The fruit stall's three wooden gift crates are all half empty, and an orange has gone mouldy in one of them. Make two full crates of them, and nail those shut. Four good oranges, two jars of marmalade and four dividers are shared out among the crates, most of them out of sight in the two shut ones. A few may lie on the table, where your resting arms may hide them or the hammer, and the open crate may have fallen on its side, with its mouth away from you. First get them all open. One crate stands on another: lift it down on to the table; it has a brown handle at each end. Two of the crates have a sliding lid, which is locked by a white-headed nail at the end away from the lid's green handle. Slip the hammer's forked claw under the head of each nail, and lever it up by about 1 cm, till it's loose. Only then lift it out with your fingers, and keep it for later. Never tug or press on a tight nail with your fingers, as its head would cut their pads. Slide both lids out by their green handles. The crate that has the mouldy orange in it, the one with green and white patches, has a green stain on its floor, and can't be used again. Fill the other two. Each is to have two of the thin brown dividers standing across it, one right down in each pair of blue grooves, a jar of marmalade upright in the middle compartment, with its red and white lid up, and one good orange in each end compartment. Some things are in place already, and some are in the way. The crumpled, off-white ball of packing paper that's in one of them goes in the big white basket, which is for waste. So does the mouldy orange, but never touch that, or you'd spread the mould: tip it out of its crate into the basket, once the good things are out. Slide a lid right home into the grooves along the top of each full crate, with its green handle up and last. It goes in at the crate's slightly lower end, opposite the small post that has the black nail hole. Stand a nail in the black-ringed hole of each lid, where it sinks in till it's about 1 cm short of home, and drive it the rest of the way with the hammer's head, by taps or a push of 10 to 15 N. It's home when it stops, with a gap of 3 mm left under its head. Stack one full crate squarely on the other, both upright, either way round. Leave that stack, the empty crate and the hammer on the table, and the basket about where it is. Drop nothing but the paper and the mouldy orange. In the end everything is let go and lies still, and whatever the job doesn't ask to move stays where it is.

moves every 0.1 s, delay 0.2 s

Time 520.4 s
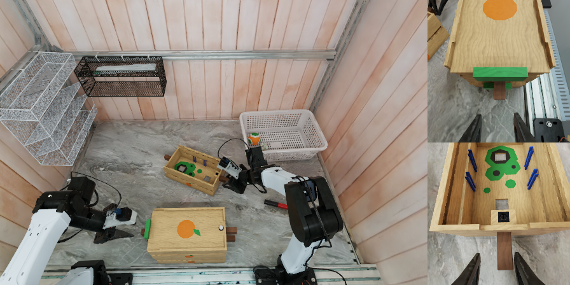C551 R514705367435571527541502591039 L439680308572569501503499400033

R507466499
R505475498502499500500
R502486497
R501491497
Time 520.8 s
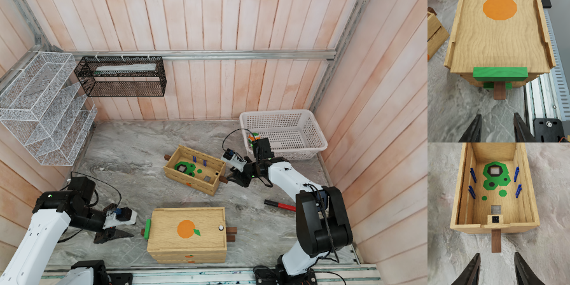C551 R516695368435570530542500591039 L439680308572569501503499400033

R500491500
R500491501
R500490502
R500490502503499501500
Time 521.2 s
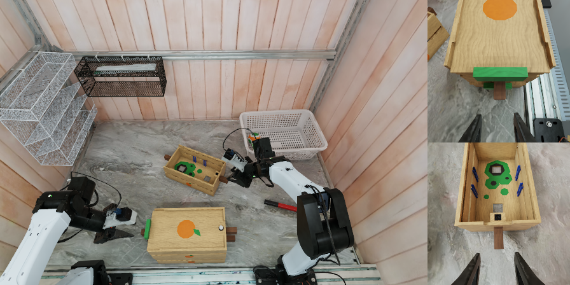C551 R517695367436571529542501591039 L439680308572569501503499400033

R500491502
R499492502
R499496502
hold
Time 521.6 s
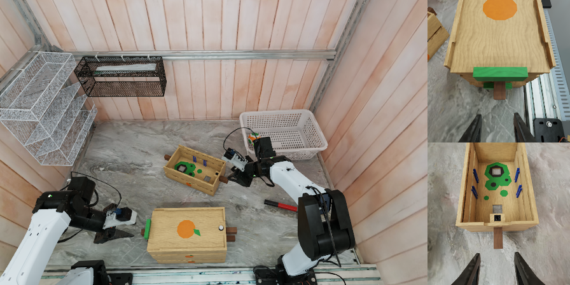C551 R517693367435570530541499591039 L439680308572569501503499400033

hold
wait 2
R493495495487501494500
R485488490475503489500
R477488493471504485500
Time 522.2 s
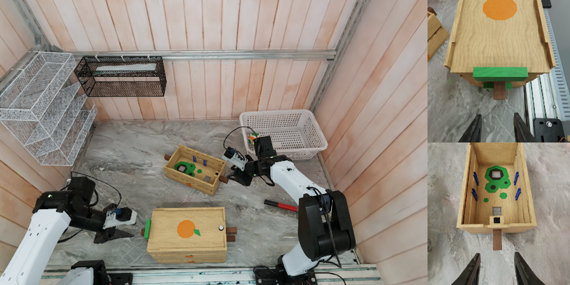C551 R517691367435570529541500591039 L439680308572569501503499400033

R474502488468504482500
R481518484468504479500
R486522486470505477500
R488520487475504478500
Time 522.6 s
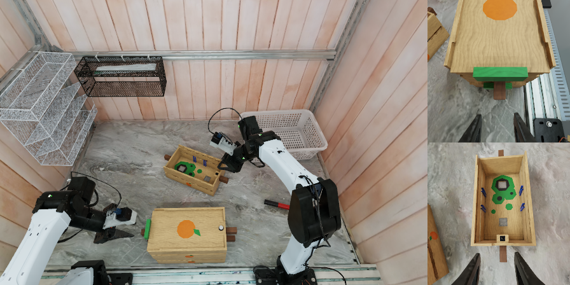C551 R505681371442580514540513591039 L439680308572569501503499400033

R489516489478503480500
R493515490482503483500
R495514492486503484500
R499515492488502487500
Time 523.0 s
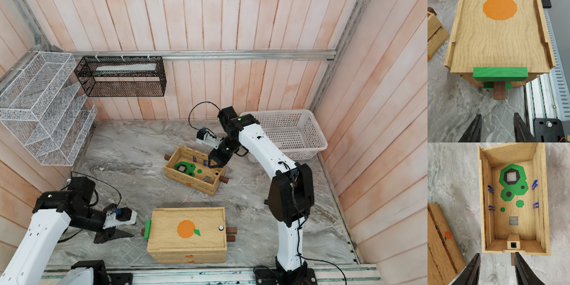C551 R497680372453588501543522588039 L439680308572569501503499400033

R499515493491501489500
R503516493492501491500
R504517494494502492500
R504517495495501493500
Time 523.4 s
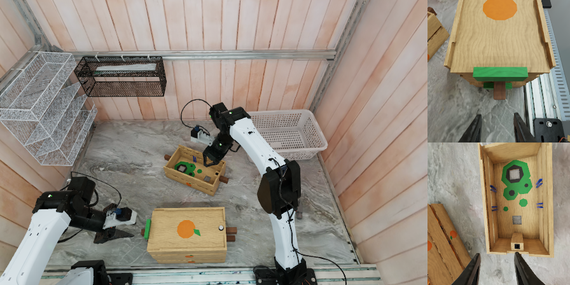C551 R495680371459591496544524586039 L439680308572569501503499400033

R503516496496501493500
R503516496496501494500
R502516496496501494500
R502514497496501495500
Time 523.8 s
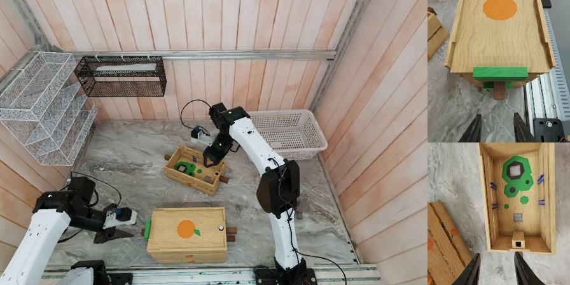C551 R496680371460592495545524586039 L439680308572569501503499400033

R502512498497501496500
R502506498498500498500
R501502499
hold
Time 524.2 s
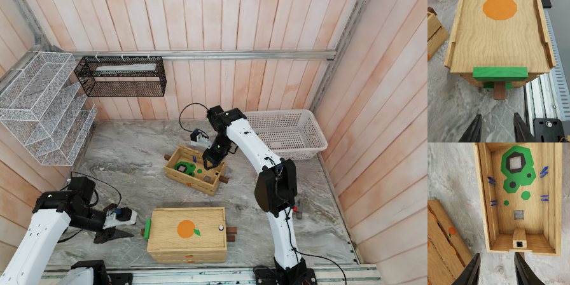C551 R496684370464593493547525585039 L439680308572569501503499400033

hold
hold
hold
hold
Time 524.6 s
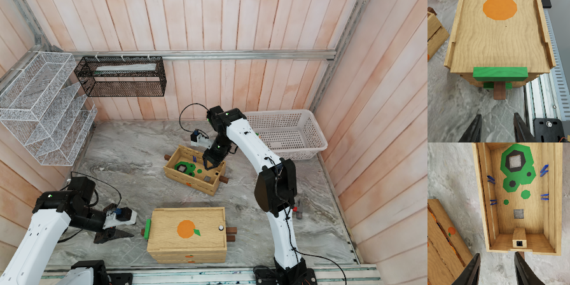C551 R496684370464593493547525585039 L439680308572569501503499400033

hold
hold
hold
hold
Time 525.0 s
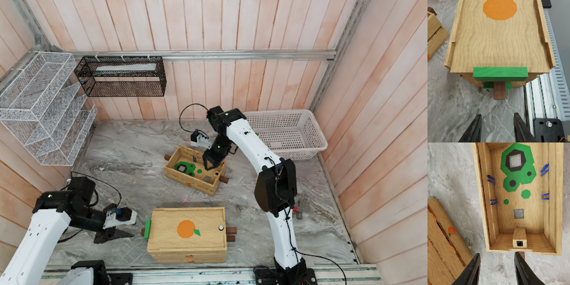C551 R497684370464593492547525585039 L439680308572569501503499400033

hold
hold
hold
hold
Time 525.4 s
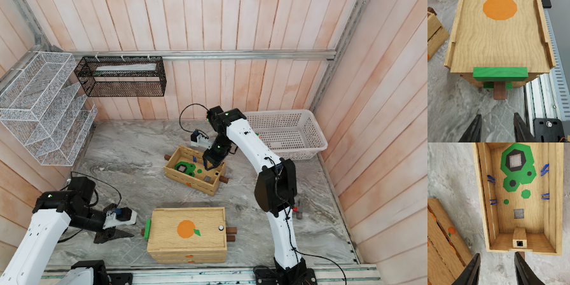C551 R497684370465593492547525585039 L439680308572569501503499400033

done
